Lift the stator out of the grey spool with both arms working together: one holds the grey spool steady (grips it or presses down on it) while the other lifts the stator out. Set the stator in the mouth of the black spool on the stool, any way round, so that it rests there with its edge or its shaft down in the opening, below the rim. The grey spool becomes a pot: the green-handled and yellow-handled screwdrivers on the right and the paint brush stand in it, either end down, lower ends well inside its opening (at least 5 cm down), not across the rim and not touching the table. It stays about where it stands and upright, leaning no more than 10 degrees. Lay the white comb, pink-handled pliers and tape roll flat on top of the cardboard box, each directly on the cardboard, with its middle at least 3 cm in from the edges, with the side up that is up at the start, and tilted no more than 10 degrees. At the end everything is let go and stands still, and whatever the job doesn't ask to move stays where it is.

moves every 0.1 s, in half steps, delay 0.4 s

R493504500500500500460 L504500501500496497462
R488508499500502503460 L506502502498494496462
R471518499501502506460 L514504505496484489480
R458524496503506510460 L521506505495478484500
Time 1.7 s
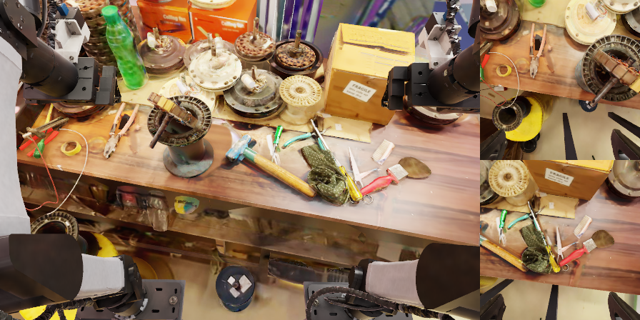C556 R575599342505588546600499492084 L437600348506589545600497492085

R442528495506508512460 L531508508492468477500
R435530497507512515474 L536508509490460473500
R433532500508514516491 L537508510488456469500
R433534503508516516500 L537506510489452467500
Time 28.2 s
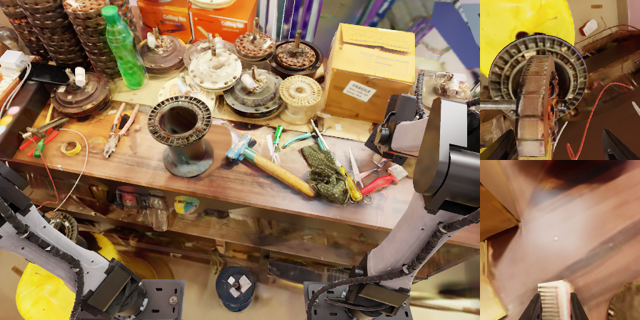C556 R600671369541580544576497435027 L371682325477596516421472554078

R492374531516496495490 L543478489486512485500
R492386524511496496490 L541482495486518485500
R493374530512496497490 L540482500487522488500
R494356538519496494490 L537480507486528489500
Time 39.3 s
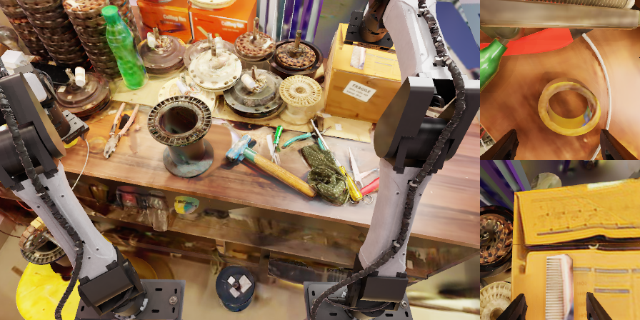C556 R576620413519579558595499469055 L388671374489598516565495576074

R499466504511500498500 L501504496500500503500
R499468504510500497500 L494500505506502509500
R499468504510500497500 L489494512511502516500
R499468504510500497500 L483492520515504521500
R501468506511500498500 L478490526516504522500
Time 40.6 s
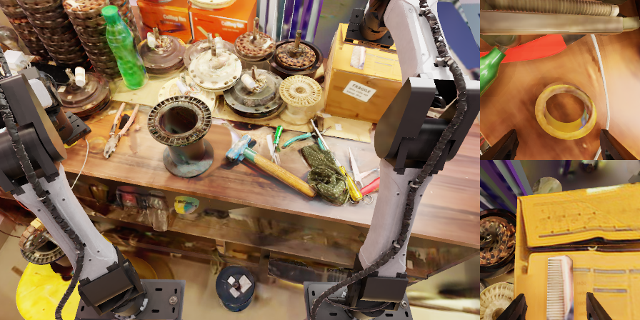C556 R576619413519578559595500469055 L387672376479595524569496573074

R502478504507502500500 L487496515507498510500
R502478504506500499500 L488496513506498509500
R502478504506500499500 L490498510505498506500
R502480504506500499500 L491498508504498505500
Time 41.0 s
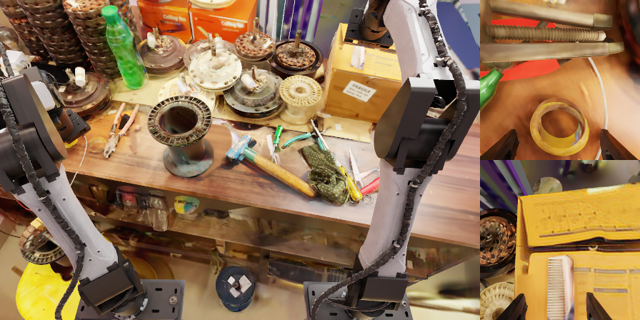C556 R576619413519578559595499469055 L386672378476593527569496572074

R502488501 L492500507
R502490501 L495500506
R502490501 L494500505
R502490501 L494500505
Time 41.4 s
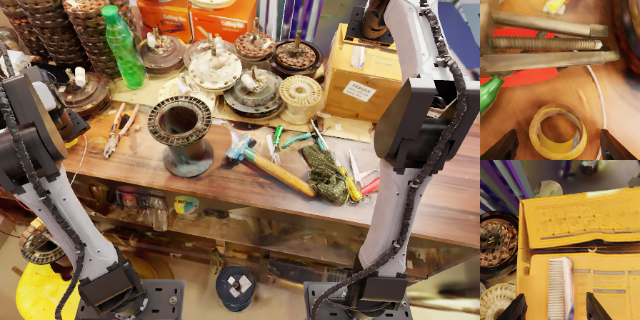C556 R576617414520577560595500469055 L385671379475592529569497572074

R502490501 L495498506
R502490501 L495498506
R502490501 L495498506
R502492501 L495498506
R500496500 L494500505
L494500505
L496500505
hold
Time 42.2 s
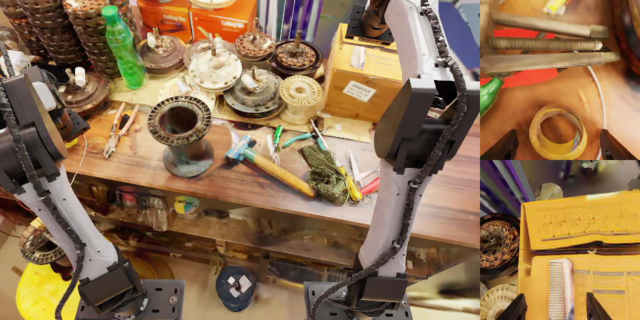C556 R576616414520577561595500469055 L385671379474592529569497572074

hold
hold
L499500502502500501460
L499500502502500501460
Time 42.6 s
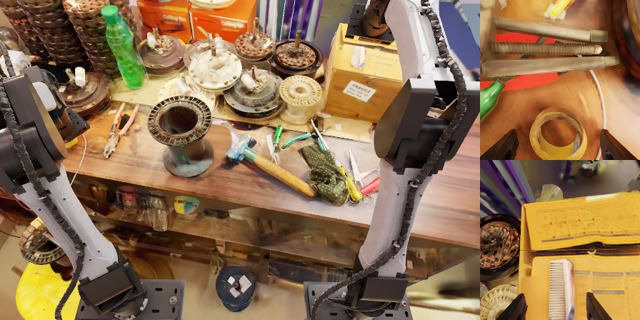C556 R576616414520577561595500469055 L384671379473592529569497573074

L500500500500500500460
L500500500500500500460
L500500500500500500460
L500500500500500500460
hold
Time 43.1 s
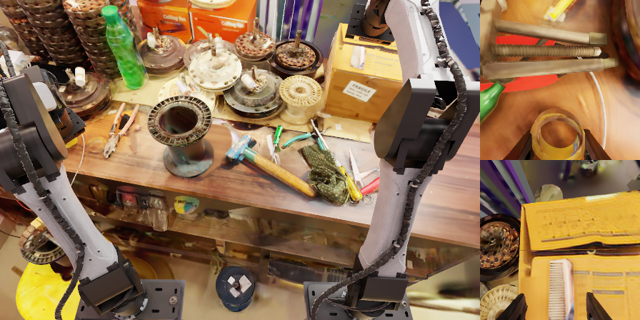C556 R576616414520577561595500469055 L384671380473592529569497573044

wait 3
L501494498
L504488498
L508466493
L514444488
L531416481500506500490
L544388478503510500490
L565372476506518502490
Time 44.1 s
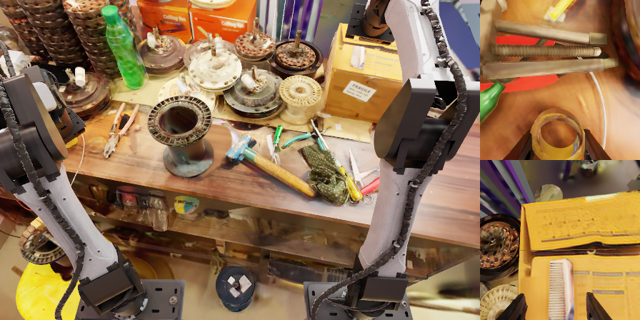C556 R576616414520577561595500469055 L385671379473592529569498572044

L584378470504526501490
L603398461501534498490
L614414457497538498490
L616420454498540496490
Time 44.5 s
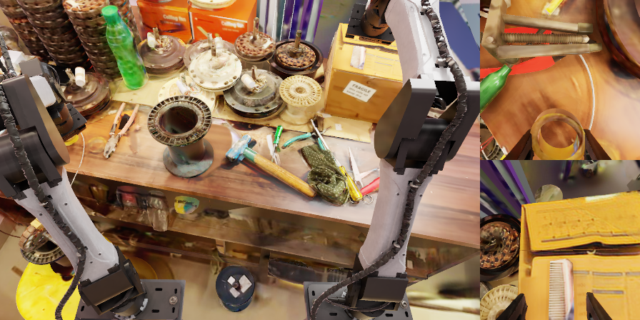C556 R576616414520577561595500469055 L390661377474592530571498570044

L616418454498542496490
L616414454500542497490
L616414454500542497490
L616418451498542496490
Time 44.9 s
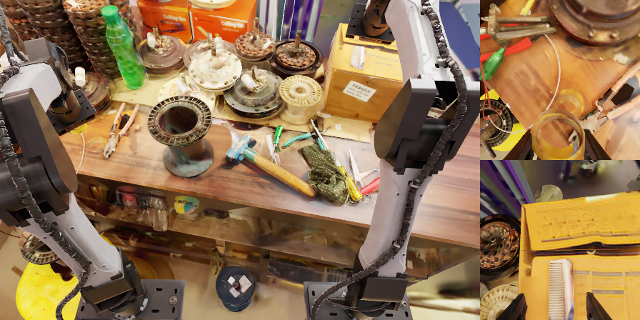C556 R576616414520577561595500469055 L406647373478591535582498557044

L614420450498540496490
L602424456498536496490
L591426460501534496490
L579432464502530497490
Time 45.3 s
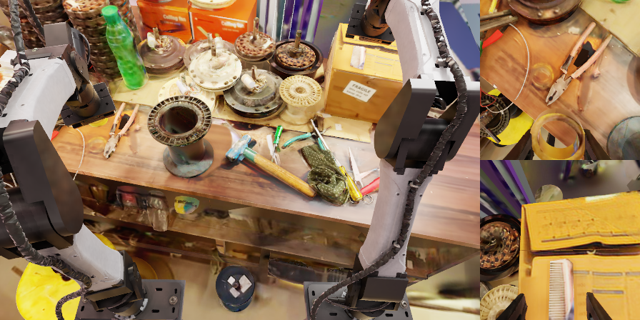C556 R576616414520577561595500469055 L427634367487592538594499535044

L580444462502530497490
L583448462502530497490
L582452463504530495490
L582456463505530496490
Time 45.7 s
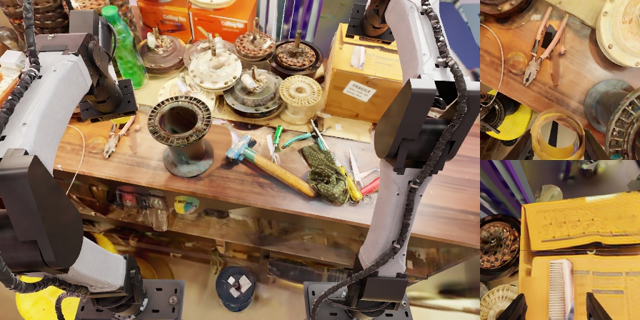C556 R576616414520577561595500469055 L440627363493592538598499520044

L583462464506530495490
L583464464506528495490
L582470466505528494490
L580474465504528495490
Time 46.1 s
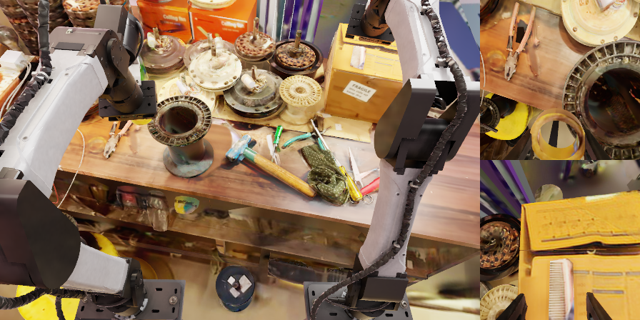C556 R576616414520577561595500469055 L453624358499593537600499504044

L579476466505526494490
L578480468505524494490
L579486471505524494490
L575490473505522494490
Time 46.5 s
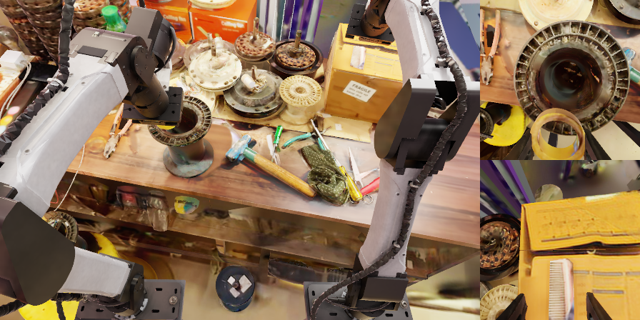C556 R576616414520577561595500469055 L467623354506593537599499485044

L571508478505520494490
L569524481505520494490
L561534485504518495490
L557544490504516495490
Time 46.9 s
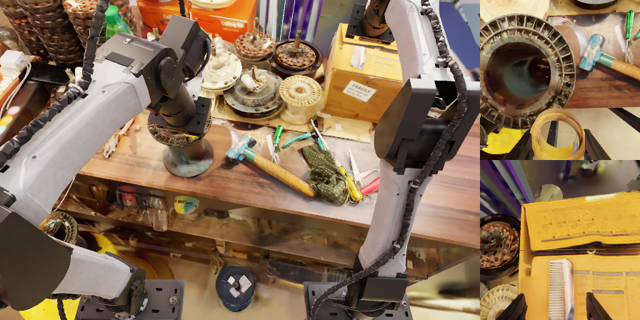C556 R576616414520577561595500469055 L482623348514593535594499467044

L555550493505514494490
L552554496505512494490
L551556498506512492490
L553556502507512490490
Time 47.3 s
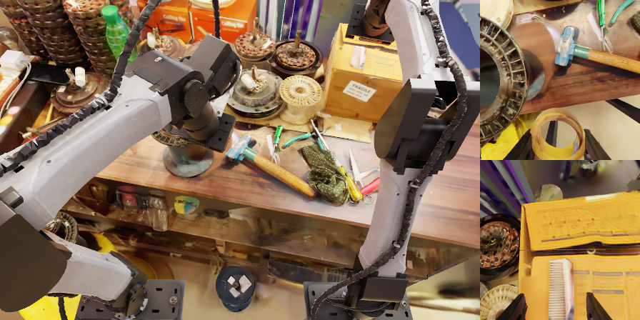C556 R576616414520577561595500469055 L491629344517593532590499457044

L553556502507512490490
L555558503507512490490
L555560503507512490490
L552556504507512490490
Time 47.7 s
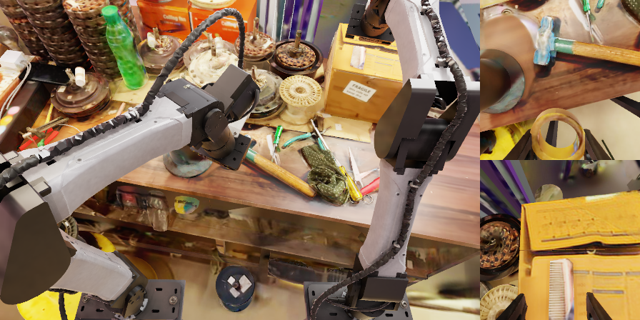C556 R576616414520577561595500469055 L498642341519594530586499449044

L548554508507510490490
L545548513507508490490
L541542515507506490490
L531522513507504490490
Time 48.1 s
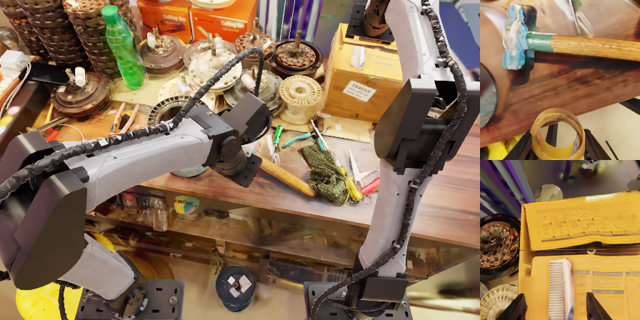C556 R576616414520577561595500469055 L504654339520594528583499444044

L525516513507504490490
L521512515506502492490
L518518513505502494490
L513518509502502494490
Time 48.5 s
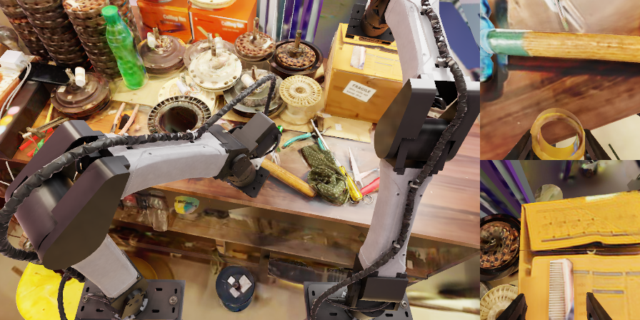C556 R576616414520577561595500469055 L508664340522593528581499441044

L510510507502502494490
L511506508502502494490
L510506507502502494490
L508512506
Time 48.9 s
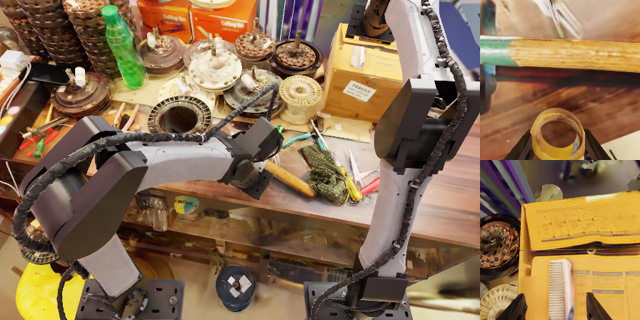C556 R576616414520577561595500469055 L510668341523593529581498441044

L506510502
L508506503
L508502503
L506500502
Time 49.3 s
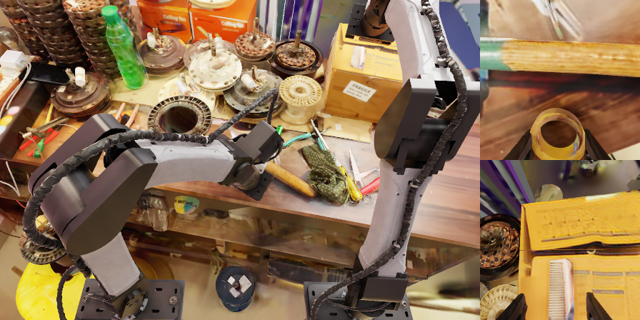C556 R576616414520577561595500469055 L511670342524592530581498441044

hold
hold
hold
R498500496500500500513 L501500498498502499523
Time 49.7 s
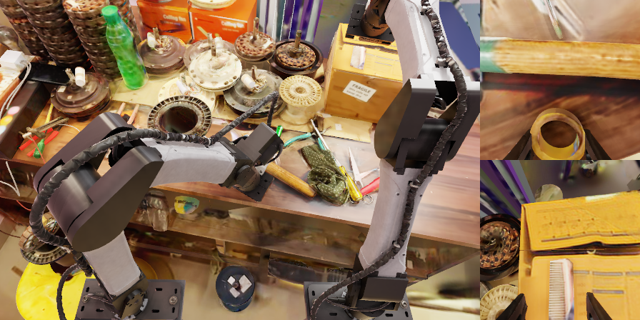C556 R576616414520577561595500469055 L511671343525592531581498441044

R495502494500500500513 L501500498498502499523
R489500487503498500507 L501500498498502499521
R485492484506496499500
R477486478510492500500 L501490496
